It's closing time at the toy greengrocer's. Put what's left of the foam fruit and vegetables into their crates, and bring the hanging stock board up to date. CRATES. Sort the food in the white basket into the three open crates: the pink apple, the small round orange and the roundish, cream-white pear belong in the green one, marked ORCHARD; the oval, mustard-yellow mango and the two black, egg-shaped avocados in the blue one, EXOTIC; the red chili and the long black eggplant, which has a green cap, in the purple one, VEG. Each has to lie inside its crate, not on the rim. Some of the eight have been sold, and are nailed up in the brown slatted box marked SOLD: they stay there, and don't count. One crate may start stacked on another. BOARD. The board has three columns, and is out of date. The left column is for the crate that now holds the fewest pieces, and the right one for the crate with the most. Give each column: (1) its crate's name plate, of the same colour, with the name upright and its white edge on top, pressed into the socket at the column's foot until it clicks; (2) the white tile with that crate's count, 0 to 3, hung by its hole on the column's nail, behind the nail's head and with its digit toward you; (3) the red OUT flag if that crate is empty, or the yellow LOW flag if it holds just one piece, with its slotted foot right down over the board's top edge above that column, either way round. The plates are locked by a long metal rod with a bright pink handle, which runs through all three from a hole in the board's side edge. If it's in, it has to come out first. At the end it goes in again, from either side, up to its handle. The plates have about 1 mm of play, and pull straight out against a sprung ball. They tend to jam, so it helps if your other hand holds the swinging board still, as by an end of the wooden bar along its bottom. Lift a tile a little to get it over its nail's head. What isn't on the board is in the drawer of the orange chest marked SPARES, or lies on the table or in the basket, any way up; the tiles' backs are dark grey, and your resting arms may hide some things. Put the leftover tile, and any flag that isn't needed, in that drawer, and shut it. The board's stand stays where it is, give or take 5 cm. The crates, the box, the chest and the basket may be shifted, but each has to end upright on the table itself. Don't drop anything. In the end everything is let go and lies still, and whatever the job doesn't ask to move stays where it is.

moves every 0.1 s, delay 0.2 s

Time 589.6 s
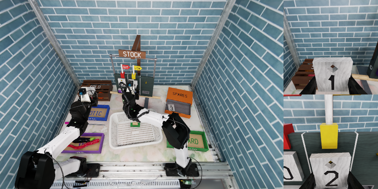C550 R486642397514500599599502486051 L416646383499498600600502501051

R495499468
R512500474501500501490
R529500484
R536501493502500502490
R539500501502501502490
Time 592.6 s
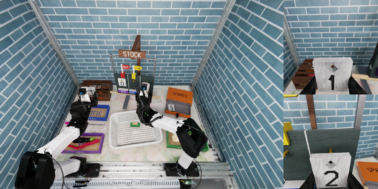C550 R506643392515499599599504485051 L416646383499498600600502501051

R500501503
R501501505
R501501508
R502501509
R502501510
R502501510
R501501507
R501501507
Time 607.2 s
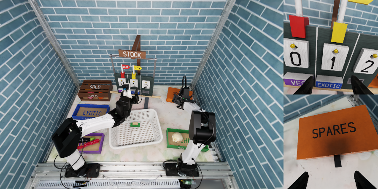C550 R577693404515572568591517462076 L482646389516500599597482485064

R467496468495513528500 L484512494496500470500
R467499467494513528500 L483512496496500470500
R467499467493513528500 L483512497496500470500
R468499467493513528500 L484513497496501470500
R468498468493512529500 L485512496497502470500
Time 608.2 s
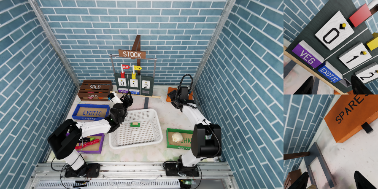C550 R558676397493567574548567444076 L473656386512499599563423491064

R470500469489510528500 L487513497496503470500
R470500470488510528500 L488514497496503471500
R470500472488509528500 L488515498496503471500
R469500473488509529500 L488516499496503471500
R469503477487507526500 L488518504495502474500
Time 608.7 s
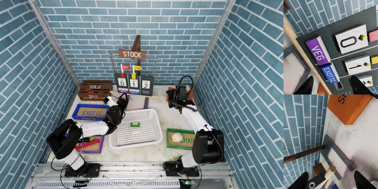C550 R548670393481564575516577438076 L468660385512498599532405494064

R470507480487505522500 L489521507495502479500
R476510482489503516500 L492522507495502486500
R483514487491502510500 L497521507495502492500
R488516491492500505500 L501518507496503497500
R491519494493499503500 L502515508497503499500
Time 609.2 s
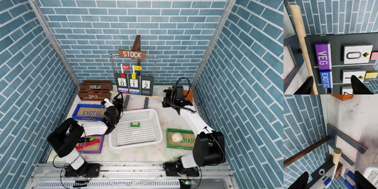C550 R539668391470562573491574433076 L463662387510497599503400496064

R491521495493499501500 L502512509497502500500
R491520496494498501500 L503508510
R491518496494498500500 L504505510
R492517496495498500500 L503507510498502501500
R493516494495498500500 L502509508498502502500
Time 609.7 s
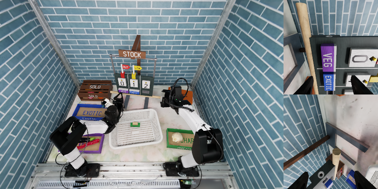C550 R537670392469562572487572432076 L463664389511498599500400498064

R494512493495499500500 L502509506498502502500
R494511491495499500500 L502509504498502502500
R495512491495499500500 L502508504498502502500
R495512490495498499500 L502508504498502502500
R496512490495498499500 L502508504498502502500
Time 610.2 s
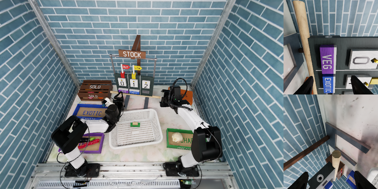C550 R536671394469562572487572432076 L464664391511498599500400498064

R497512490494499499500 L502507503498501502500
R499512491495499499500 L501505501
R500511492495499499500 L501503500
R501509494496500499500 L500503500
R500507495 L500502500
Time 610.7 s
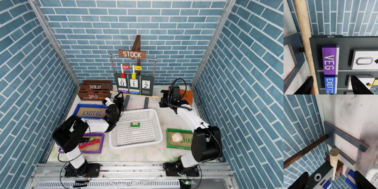C550 R535672393468563571488571431076 L464665392512499599500400499064

R500505497
R500503498
hold
hold
hold
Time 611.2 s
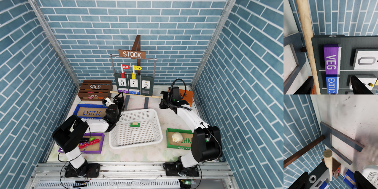C550 R535674391468566568488569428076 L464666392512500599501400500064

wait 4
R497503508502500500500 L501499510501500500489
R495506513 L502498518502500500489
R494509516503499501500 L502499522502500500494
R494509517503500501500 L502501518
R494504517504500501500 L503501513
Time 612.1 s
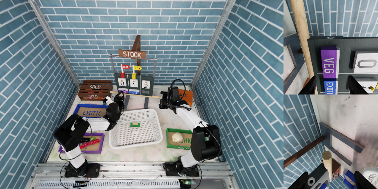C550 R534676392469566568489568428076 L464665395511499599501400499054

R494501516504500501500 L503499510
R496499513504500501500 L503501507
R497497513504500501500 L502503506
R497495513504501501500 L502504506
R496497514504500501500 L502504508
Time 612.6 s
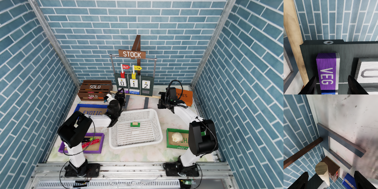C550 R533681395468567568489568428076 L465664400511497599501400497054

R495497514503500501500 L501504509
R496495514504500501500 L501504507
R497491513504501501500 L501505504
R497487512505501502500 L501505502
R498486511505501502500 L501504501
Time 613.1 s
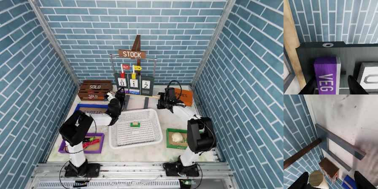C550 R532684397468568567490567427076 L465664403511497599501400497054

R498486511505500502500 L501504501
R498487511505500501500 L501504501
R498489509504500501500 L501503501
R499493506 L500502501
R500498502
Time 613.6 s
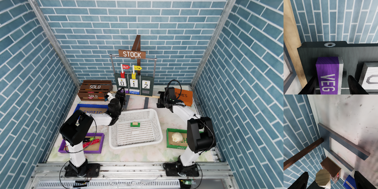C550 R531682399468565569489570429076 L465665403512498599501400498054

hold
hold
hold
R500501500500500500460 L500500500500500500460
R500501500500500500460 L501500500500500500460
R500501500500500500460 L501500499500500500465
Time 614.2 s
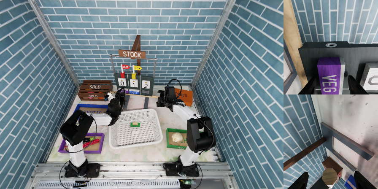C550 R531681400468564570489571430067 L465666403512498599502400498044

R500500499500500500463 L500498499501500499468
R500500499500500500472 L500499499501500499468
R500502498499500500483 L500498499501500499468
R500502498499500500483
R500502498499500500483
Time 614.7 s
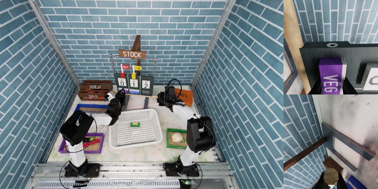C550 R531681400468563570488571431018 L465666403512499599502400499033

R500502498 L501499495
R500502498 L501499491
R500502498 L500499488
R500502498 L498499485
R500502498 L498499483
R500502498 L498499481
R500502498 L498499481
R500502498 L497499482
R500502498 L497499483
